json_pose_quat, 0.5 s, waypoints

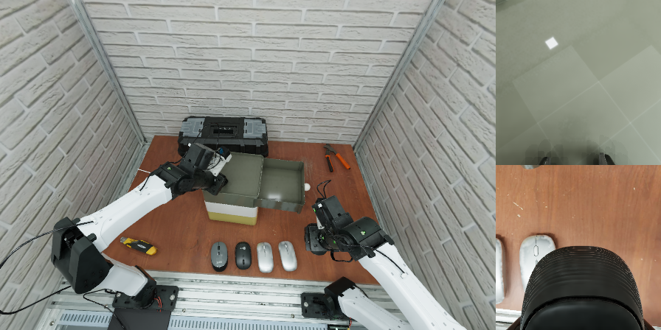R 157 -239 174, 35 7 -94, 7 -100 -4, 61. L 336 82 223, 54 -38 -75, -57 -82 0, 31. Camera -123 -25 859, 64 2 -77, 4 -100 1
{"right": {"position": [0.157, -0.239, 0.174], "rotation": [0.028, -0.983, -0.033, -0.177], "gripper": 0.061}, "left": {"position": [0.336, 0.082, 0.223], "rotation": [0.107, 0.892, -0.281, 0.338], "gripper": 0.031}}

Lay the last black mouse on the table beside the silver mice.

{"right": {"position": [0.164, -0.249, 0.047], "rotation": [0.015, -0.983, -0.071, -0.166], "gripper": 0.020}, "left": {"position": [0.328, 0.086, 0.205], "rotation": [0.098, 0.903, -0.288, 0.304], "gripper": 0.030}}
